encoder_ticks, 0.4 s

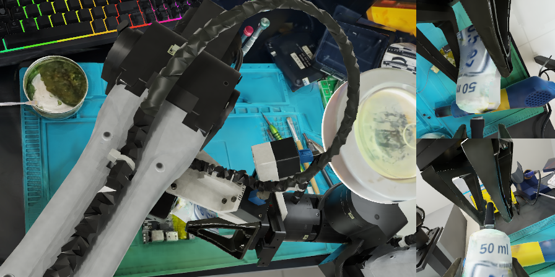R joints 31 119 38 82 -53 25, 286 24 125, 9 100 1, 91 -8 -41, 40. L joints -33 112 103 -77 10 84, 307 74 147, -5 -18 -98, -89 45 -4, 28. Camera 151 200 707, 34 -31 -89, -10 -95 29
2404,3402,2476,2978,1439,2328,40,1671,3326,3216,1173,2162,2998,28

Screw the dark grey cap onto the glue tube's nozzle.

2404,3398,2477,2925,1440,2325,34,1722,3322,3205,1181,2272,3054,29
